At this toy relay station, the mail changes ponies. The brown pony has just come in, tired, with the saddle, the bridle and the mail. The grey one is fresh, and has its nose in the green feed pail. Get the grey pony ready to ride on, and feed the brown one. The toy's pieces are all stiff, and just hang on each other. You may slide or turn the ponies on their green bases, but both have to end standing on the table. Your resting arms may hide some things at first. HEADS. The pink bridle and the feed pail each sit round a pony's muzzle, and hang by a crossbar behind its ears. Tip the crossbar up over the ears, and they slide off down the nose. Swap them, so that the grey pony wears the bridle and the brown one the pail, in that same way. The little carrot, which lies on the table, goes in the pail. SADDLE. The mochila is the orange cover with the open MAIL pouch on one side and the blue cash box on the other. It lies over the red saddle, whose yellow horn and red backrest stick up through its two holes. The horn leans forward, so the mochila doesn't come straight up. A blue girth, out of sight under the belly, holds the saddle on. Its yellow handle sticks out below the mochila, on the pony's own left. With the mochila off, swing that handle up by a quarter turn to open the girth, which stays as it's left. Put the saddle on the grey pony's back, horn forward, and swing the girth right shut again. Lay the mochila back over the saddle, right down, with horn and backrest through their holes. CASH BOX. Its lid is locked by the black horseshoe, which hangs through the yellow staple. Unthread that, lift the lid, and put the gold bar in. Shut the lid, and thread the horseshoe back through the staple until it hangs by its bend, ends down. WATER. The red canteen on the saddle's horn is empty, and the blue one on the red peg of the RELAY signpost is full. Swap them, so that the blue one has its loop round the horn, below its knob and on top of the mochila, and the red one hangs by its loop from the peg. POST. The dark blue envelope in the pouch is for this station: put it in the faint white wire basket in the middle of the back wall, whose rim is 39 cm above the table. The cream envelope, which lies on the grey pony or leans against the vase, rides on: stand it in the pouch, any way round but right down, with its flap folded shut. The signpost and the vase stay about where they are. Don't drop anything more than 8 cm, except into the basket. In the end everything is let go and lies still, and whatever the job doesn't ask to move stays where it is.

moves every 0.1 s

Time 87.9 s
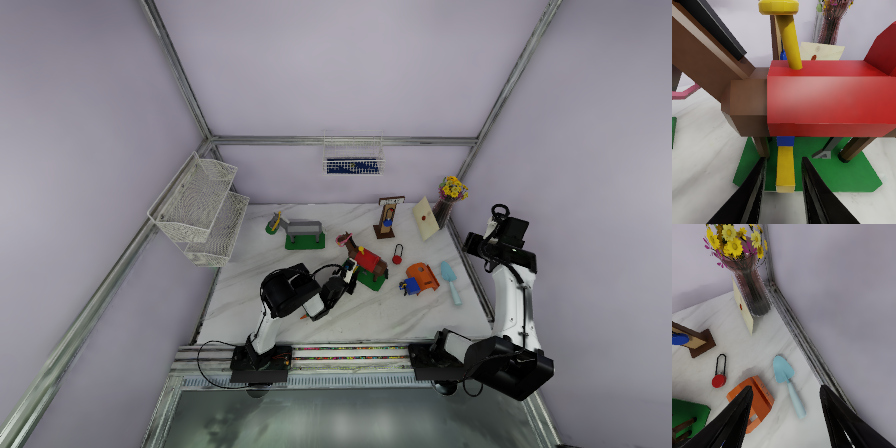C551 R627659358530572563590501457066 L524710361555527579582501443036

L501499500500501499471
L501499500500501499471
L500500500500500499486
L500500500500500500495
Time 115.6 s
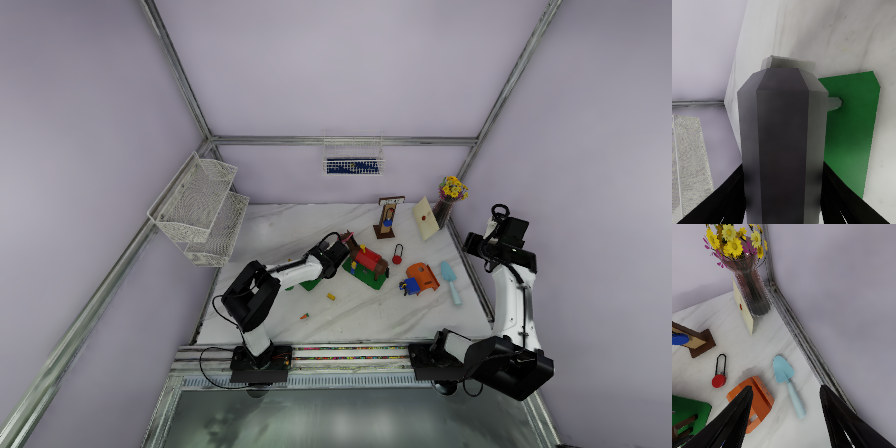C551 R627659358530572563590501457066 L480700369467569565555570454062

L490499498499498504490
L492499498499498503490
L494499497499499503490
L496499497499500503490
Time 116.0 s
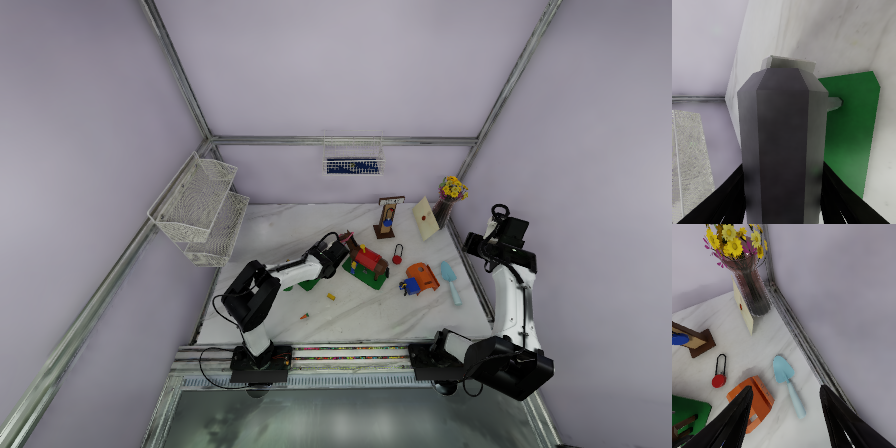C551 R627659358530572563590501457066 L478700369465568564556570456062

L497499498499501503490
L498499498499501503490
L498499498499501502490
L498499498499501502490
L498499498499501502490
L498499499
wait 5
L499499499499501502524
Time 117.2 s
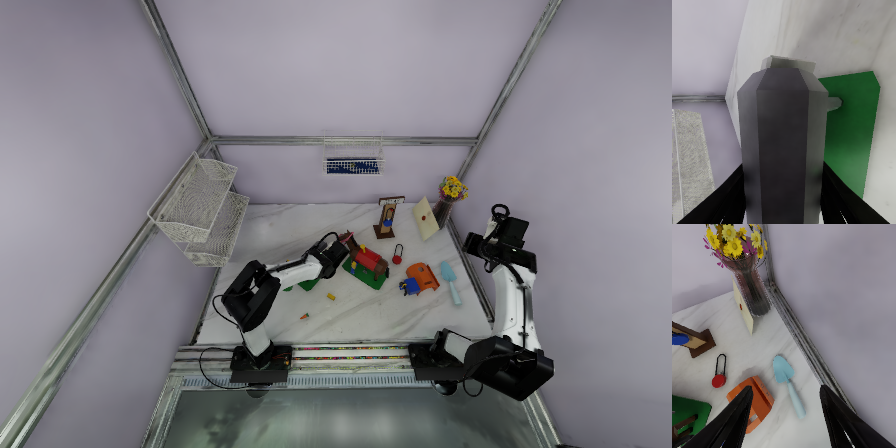C551 R627659358530572563590501457066 L478700369464568564556570456063

L499499499499501501524
L500499500500501501522
L507499503501500496500
L510500503502500494500
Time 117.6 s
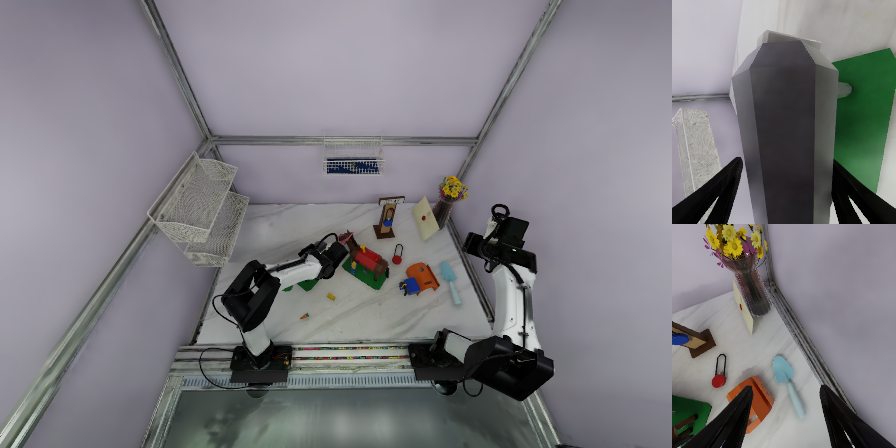C551 R627659358530572563590501457066 L475700367460567562550573454085

L510500503502500494500
L510500503502500494500
L509500503502500494500
L508500502502500494500
L506500502501500496500
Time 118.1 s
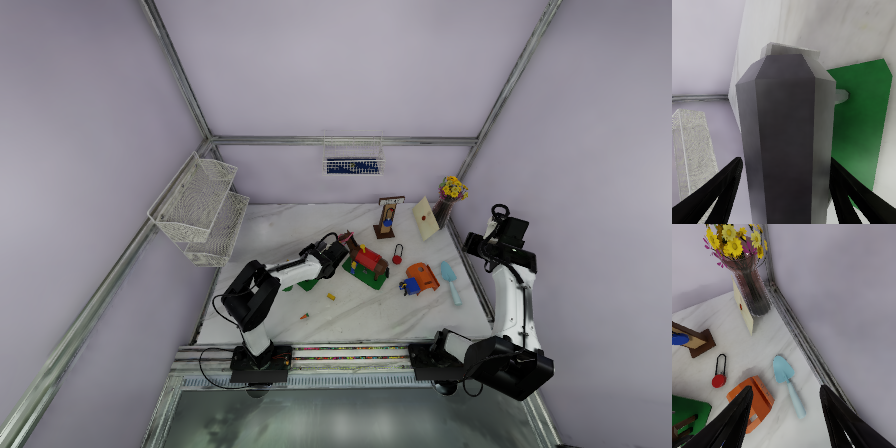C551 R627659358530572563590501457066 L476700368462567563553572455085

L503500501
hold
hold
hold
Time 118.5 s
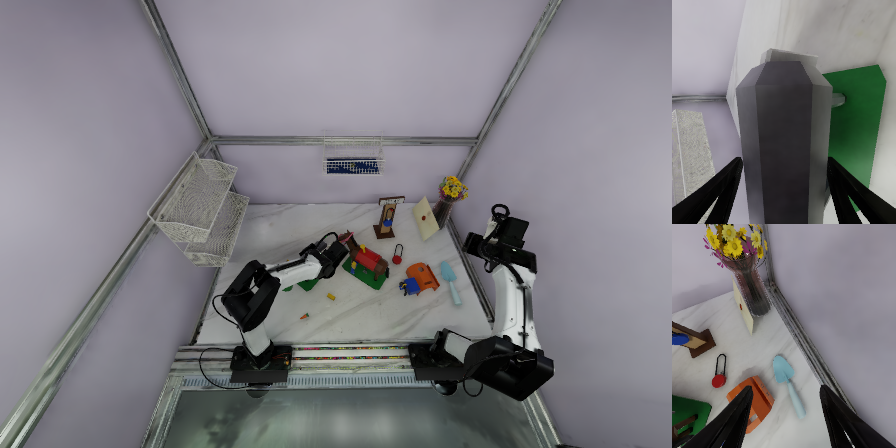C551 R627659358530572563590501457066 L477700368463568563554571455085

hold
L503494495
L505489491
R487504500501501499500 L510477484501500500500
R474509500 L511467479
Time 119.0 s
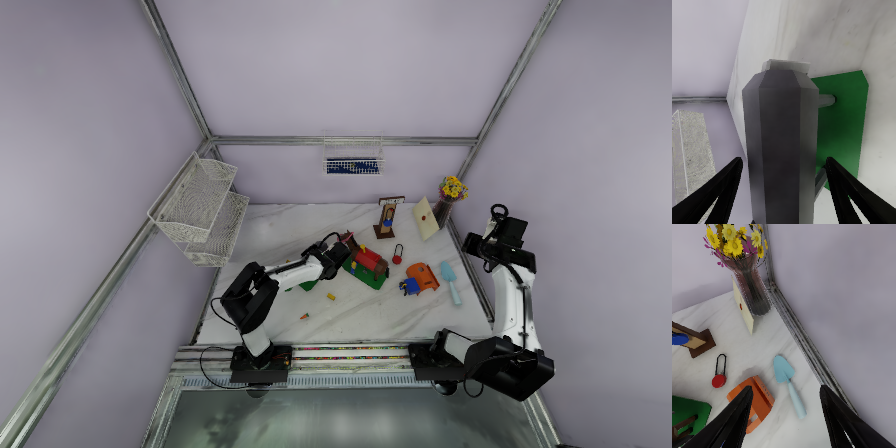C551 R625660358529572563590500457066 L481697366465568564555570455085

R475508499 L506472482501499501500
R474505496503505498500 L499472483500497501500
R473503495504507497500 L492473483499494501500
R465505494504507497500 L493468483499494501500
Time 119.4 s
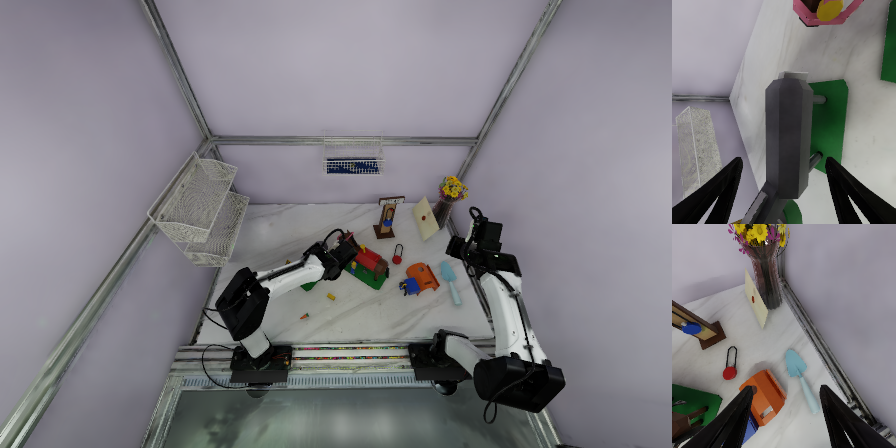C551 R612663357529571565592499460066 L484688362468569565559568457085

R466503492504509497462 L487462486500492498500
R470502491504511497462 L479460488500490497500
R471504489504512497479 L471460490499488496500
R485505489503512498500 L474473492498491498500
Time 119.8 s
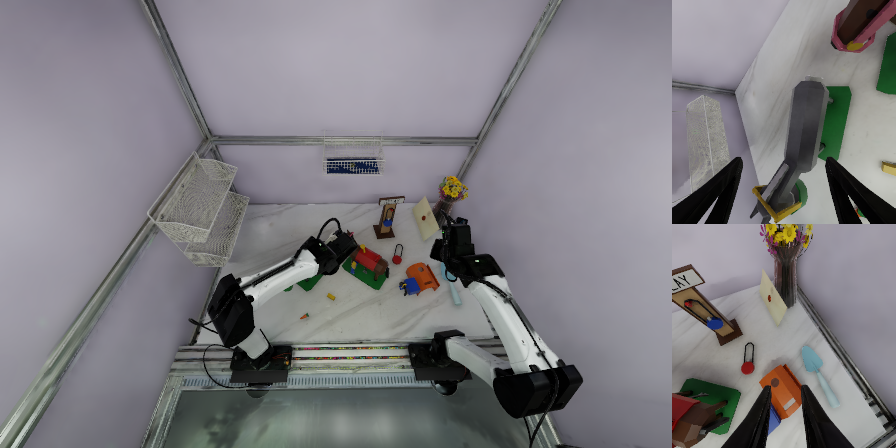C551 R597663357530567568592500460028 L482674360468569565568564465085

R485504489503512498500 L470477494497491498500
R481503490503511497500 L466480494497491497500
R469504490502509497500 L462475496497489495500
R481503492502509497500 L471480496498492496500
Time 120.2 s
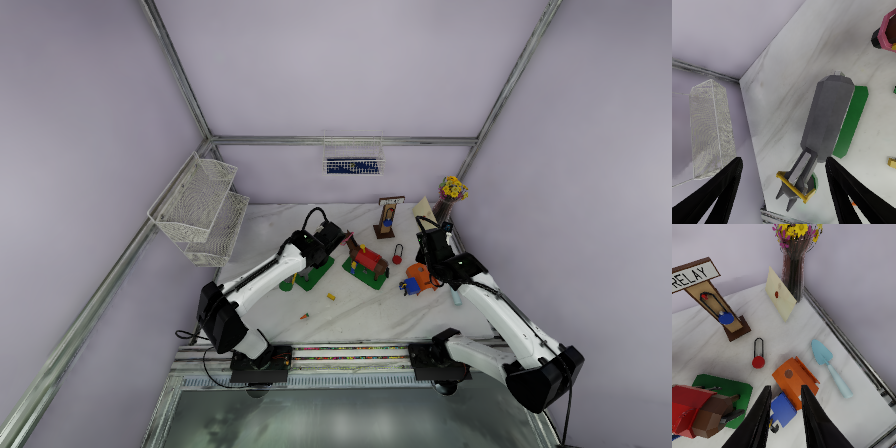C551 R586665355532566568591500458028 L472666360466571562575560473085

R484499492504510497500 L470482496498493495500
R482496491505510497500 L466488496498493495500
R470496490506508497500 L458487498498492494500
R481497493504508497500 L469490497498495497500
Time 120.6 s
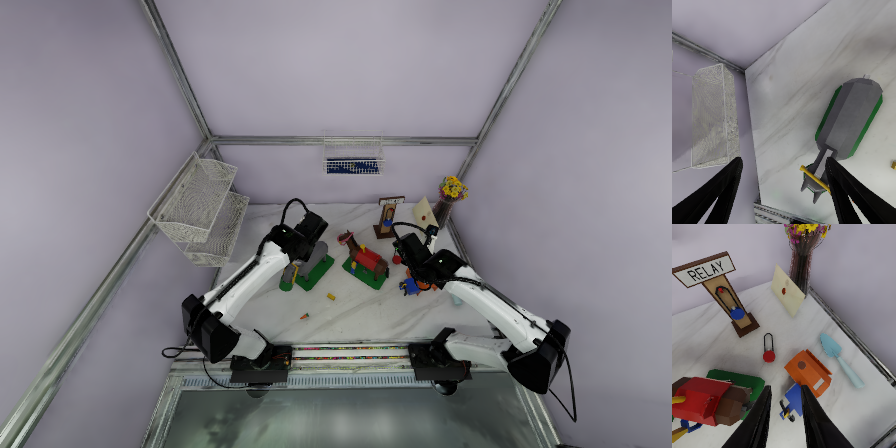C551 R575666353534564569590500456028 L462660360466572560583553483085

R484498492505509497500 L469496496497496497500
R482498492506509496500 L467502497496496496500
R470498491506507496500 L458505498497494494500
R481499493505506496500 L469505498498497496500
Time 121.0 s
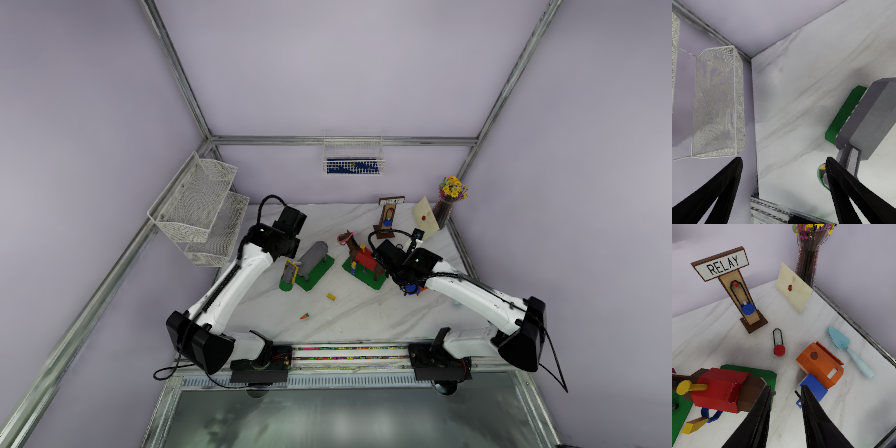C551 R564668352536563569588501453028 L449658359465575557588547492085

R484499495506507496500 L475512497499498496500
R482499495507507496500 L475519498499498494500
R471501495507506495500 L467525497499496493500
R480501496505505494500 L477517500500498495500
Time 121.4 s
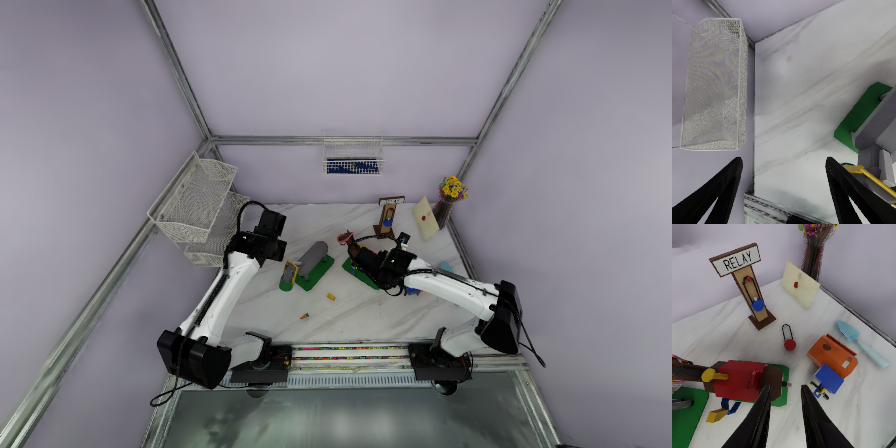C551 R553670351538560570587504450028 L438662357466577554591541499085

R484504498505506493500 L490522498502501495500
R484505501506506493500 L499530496502502495500
R478507502507504492500 L498539492501500495500
R483507500505503492500 L497529496501499496500
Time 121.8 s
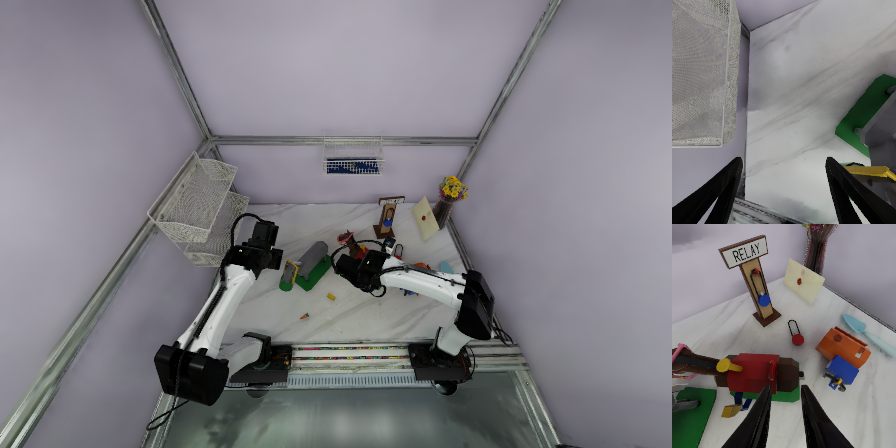C551 R544675351542558570584504446028 L436672353469579554593536500085

R493507503505503492500 L499515503502500498500
R499504507505504493500 L501506506
R501505509505503492500 L501504506
R501505509504503492500 L500505503
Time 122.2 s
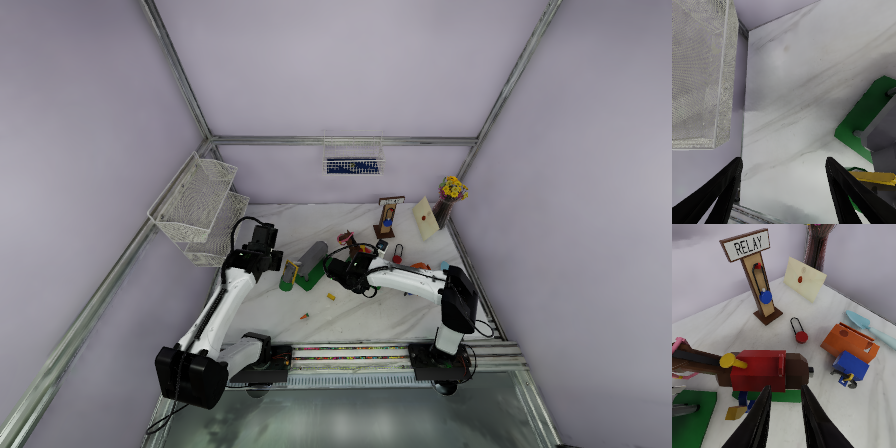C551 R541679353545556570583503444028 L437673354470578556594535501085

R501504508504502492500 L500506502
R501501508504502493500 L500506501
R502500508504502493500 L500506501
R502500508504502493500 L500505501
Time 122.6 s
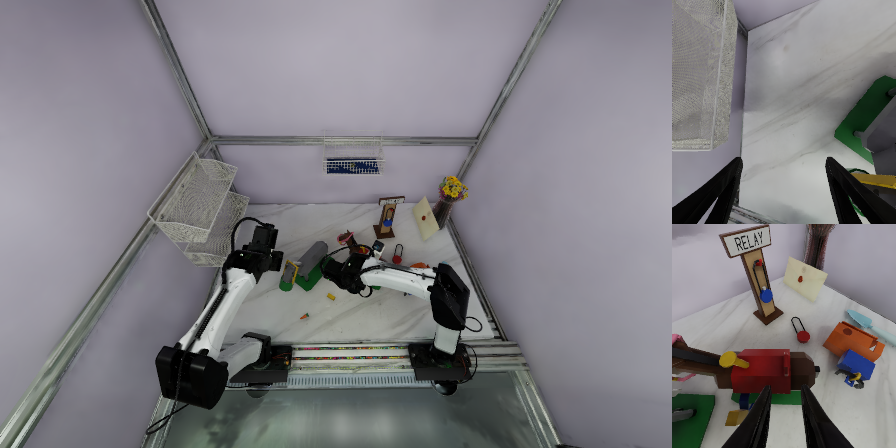C551 R539682354547554570582503443028 L437674354470578556594535501085

R503501508504502493500 L500503502
R504500507504501493500 L500503501
R505498506503501494500 L500502501
R506496505503500494500 L500503500
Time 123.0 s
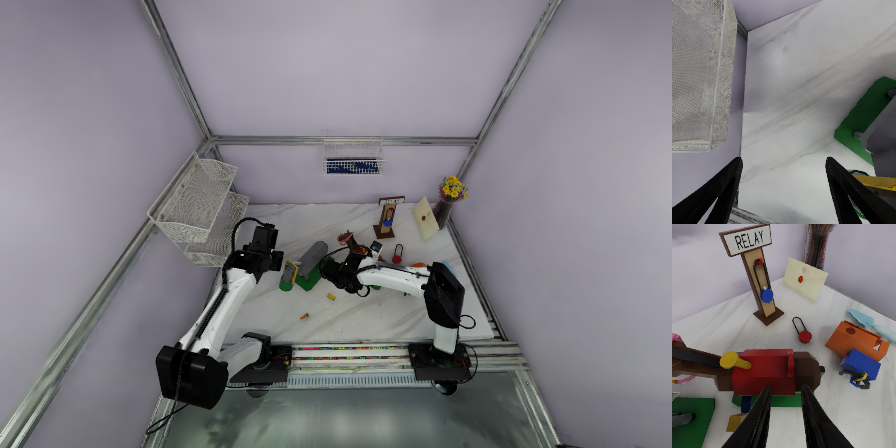C551 R539683355548553570581503442028 L437674354471578556594535501085

R506496504503500494500
R506496503502500493500
R507496503502500493500
R507496502502500493500
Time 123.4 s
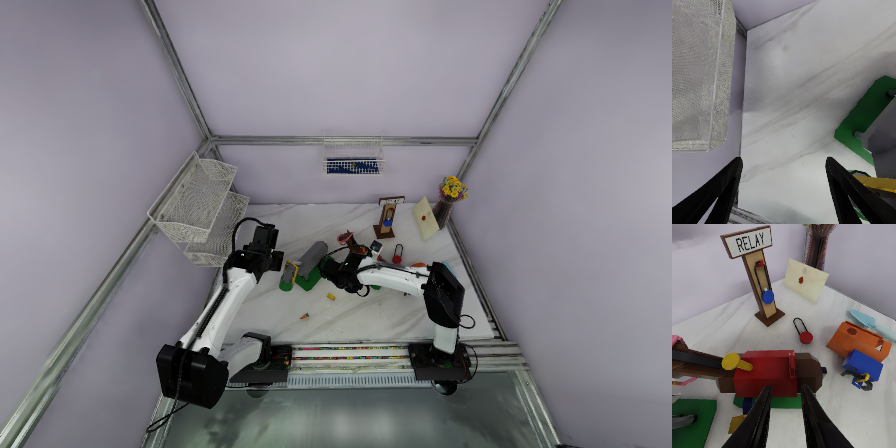C551 R539683356548552571581504442028 L437675354471578555594535501085

R507496502501500493500
R506497500500500494500
R504498500500500496500
R502498500
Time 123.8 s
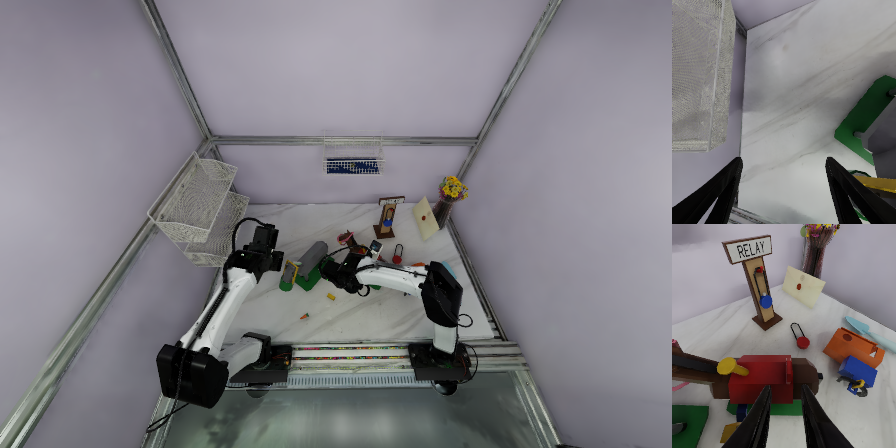C551 R540682356551548571581500442028 L437675354471578555594535501085

hold
hold
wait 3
R505504503
R511507506
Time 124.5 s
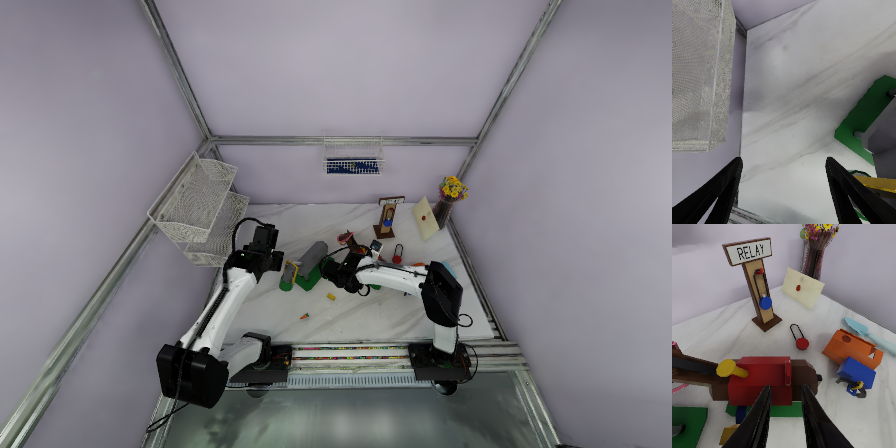C551 R541682357552548571581499441028 L437675354471578555594535501085

R513510509
R512509510
R506503510501499503500
R501498507502499504500
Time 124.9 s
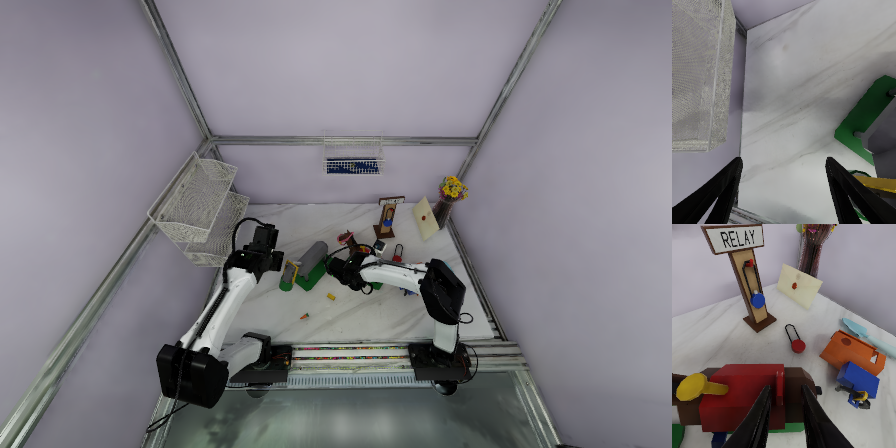C551 R545687360554548569580496440028 L437675354471578555594535501085

R500497506502498504500
R502498505502498503500
R504499506502498503500
R504499506502499503500
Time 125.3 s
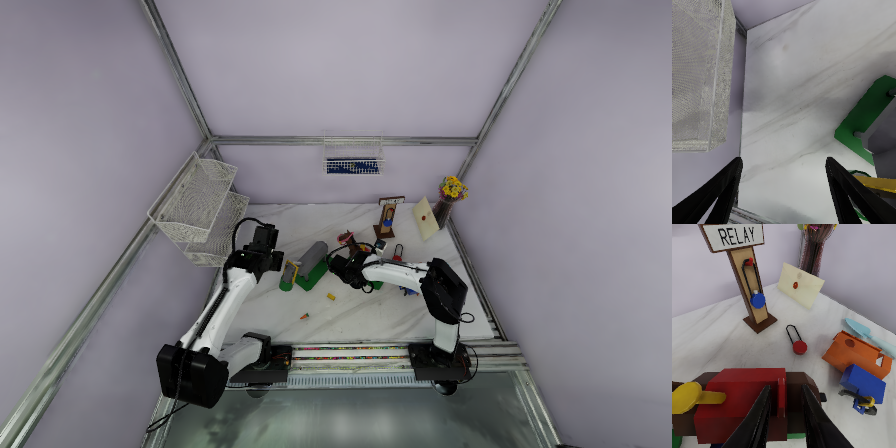C551 R546688361554549569580497440028 L437675354471578555594535501085

R500497505502499503500
R496496504503499503500
R496496503502499503500
R496496502502499503500
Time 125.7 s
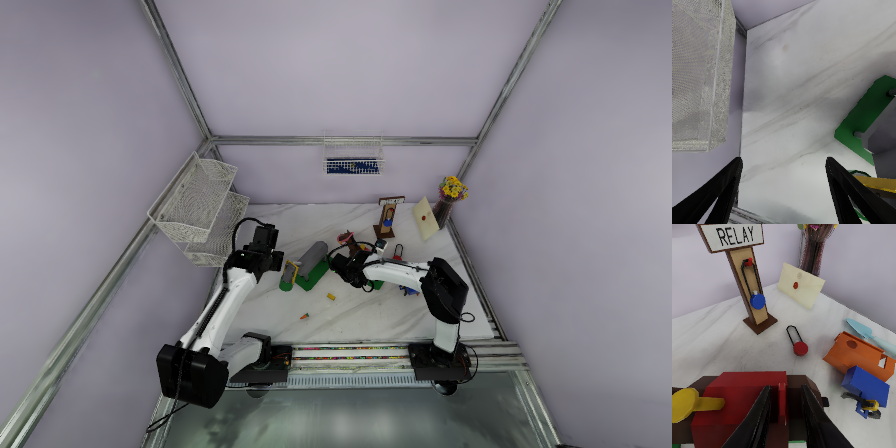C551 R547688362554549569580497440028 L437675354471578555594535501085

R496496502502499503500
R496496502502499503500
R496496502502499503500
R496496502502499503500
R497496502502499503500
R498496501
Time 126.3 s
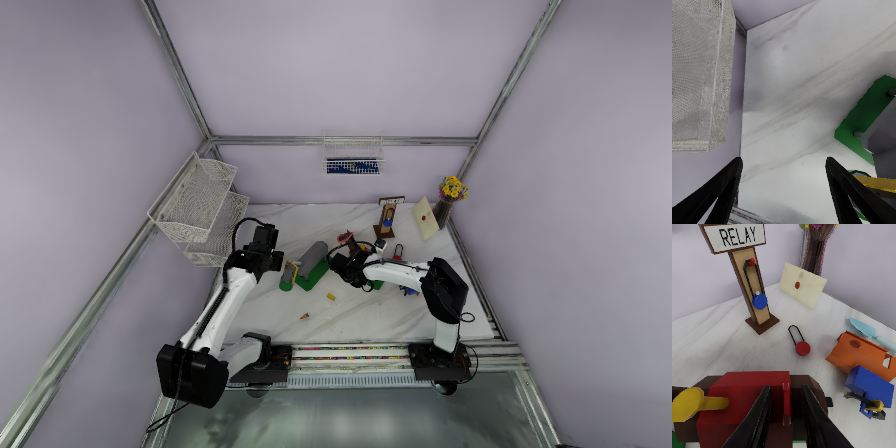C551 R546688363552549570580499440028 L437675354471578555594535501085

R499496500
R500497499
hold
hold
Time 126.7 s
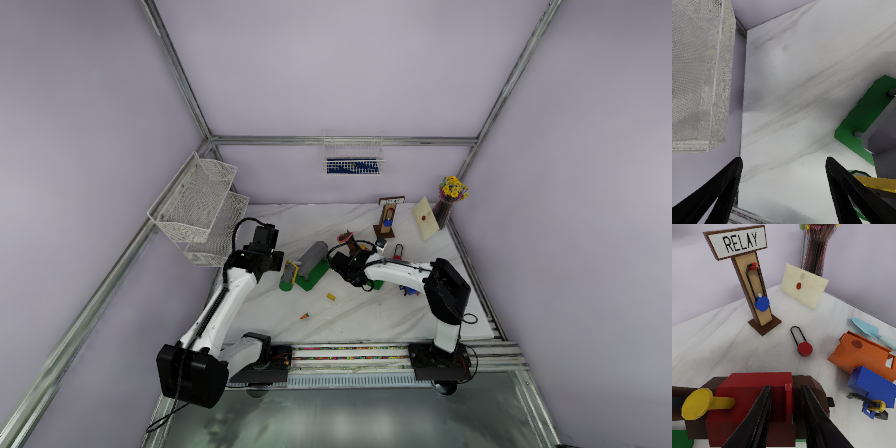C551 R545687363551549571580501441028 L437675354471578555594535501085

R501501499
R501501499
R501501499
R501501499
R501501499
hold
R501501500500500499472
R501500500500500499472
R501500500500500499489
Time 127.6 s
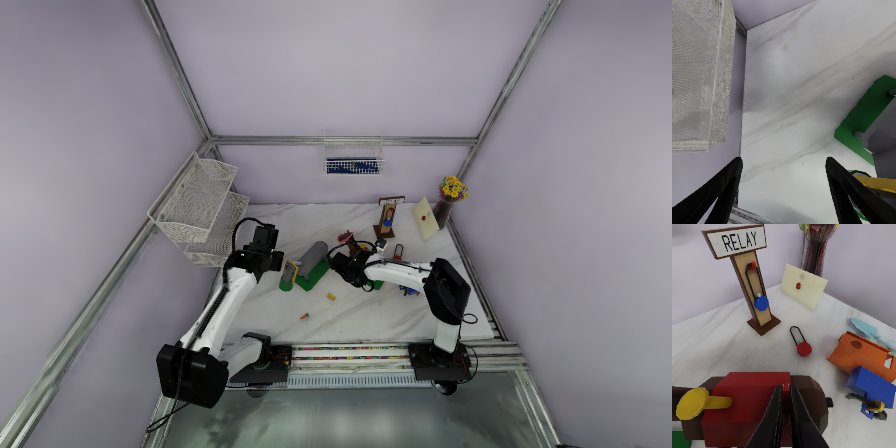C551 R546687363552549571580501441005 L437675354471578555594535501085

R500500500500500500495
R500500500500500500495
R500500500500500500495
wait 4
R504495497499500500495
R508490495498500500495
R507482495
R504475497499500502495
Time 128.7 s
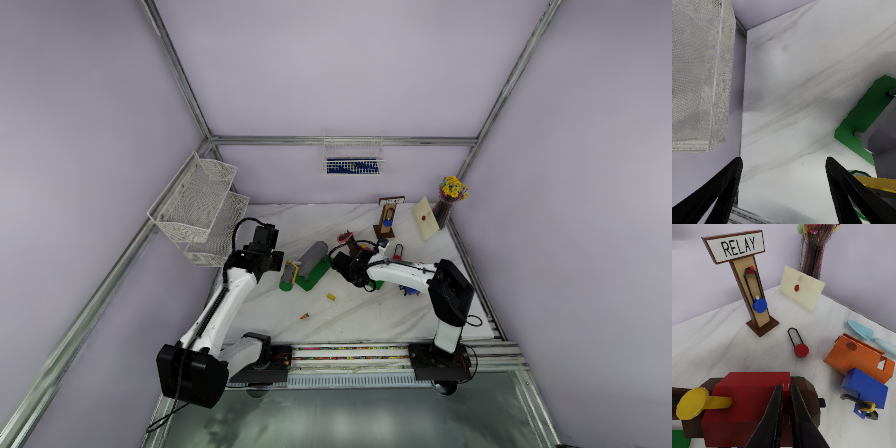C551 R547684362552549571581500441006 L437675354471578555594535501085

R502474498
R501473499
R502474498
R503475497
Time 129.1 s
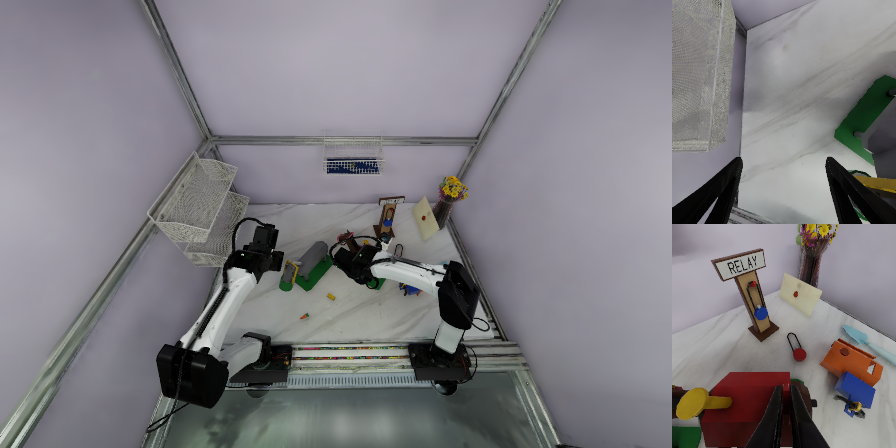C551 R548678361551549571581501441006 L437675354471578555594535501085

R503475497
R503475496
R503474496
R504472496
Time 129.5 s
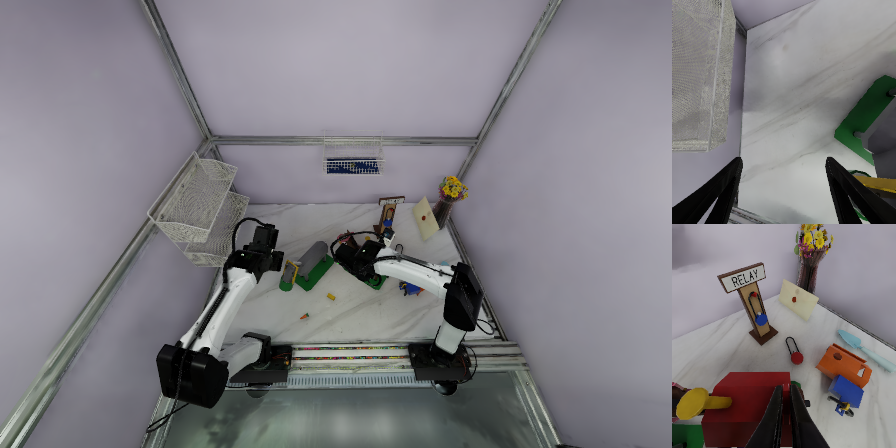C551 R549671361551549571581501441006 L437675354471578555594535501085

R504470496
R504468495
R502468495499499502495
R501469494498498501495
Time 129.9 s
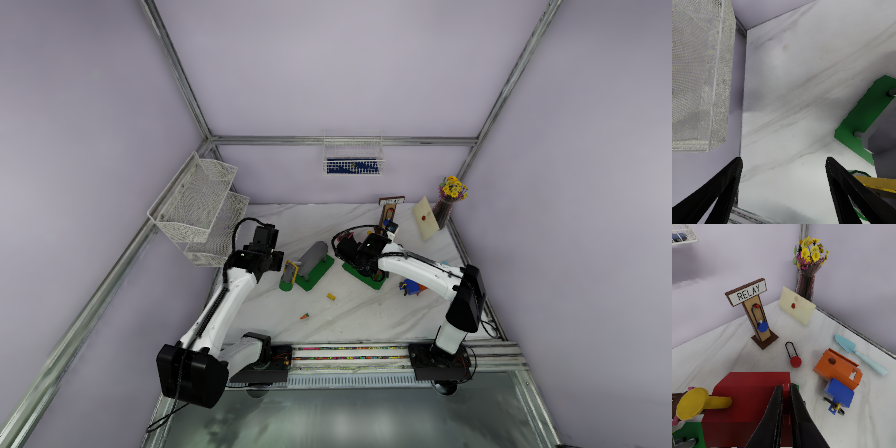C551 R549662360551549571581502441006 L437675354471578555594535501085

R494475495498492500495
R487480496497486500495
R477485497497479500495
R469488499497474501495
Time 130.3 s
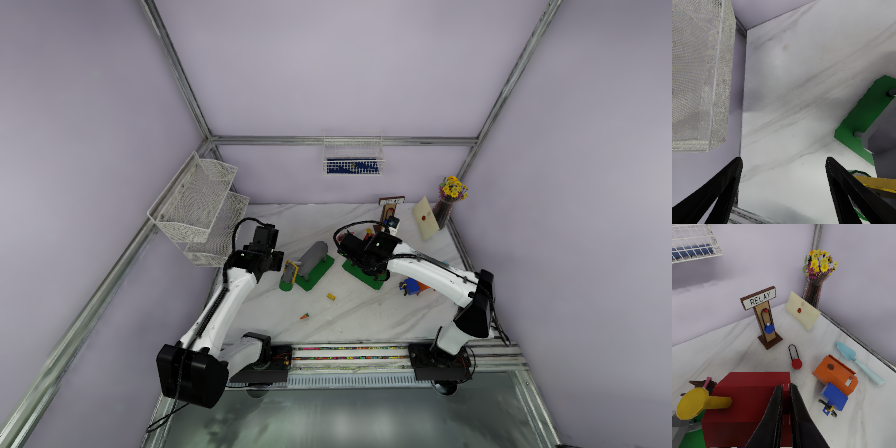C551 R548655359543549576587499451006 L437675354471578555594535501085

R461493500497472501495
R455495502498470502495
R450497504499469503495
R447498504500468504495
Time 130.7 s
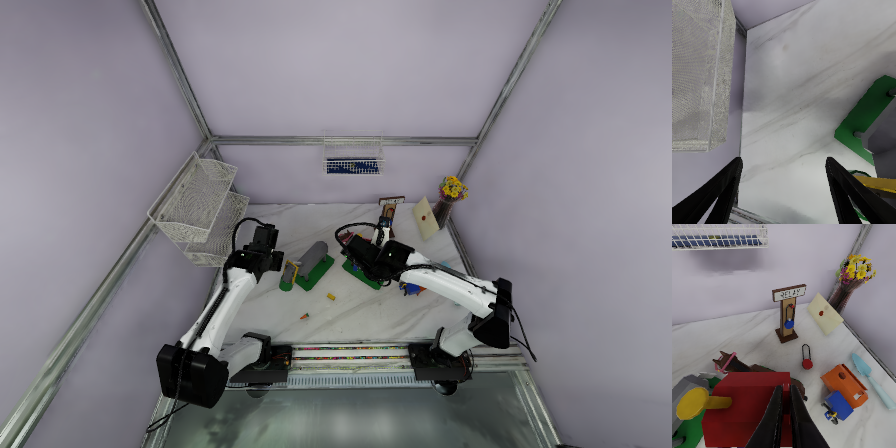C551 R540655358523551583597494476006 L437675354471578555594535501085

R445497506500468505495
R442496507501468507495
R440497510501468507495
R439498511502468508495
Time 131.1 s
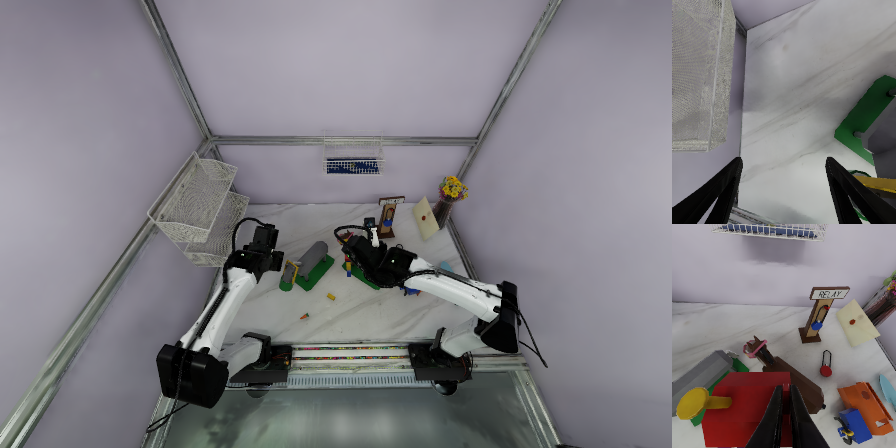C551 R528658359501553585600492504006 L437675354471578555594535501085

R438497513502467508495
R437496515502467509495
R435491519503467510495
R433489521504466510495
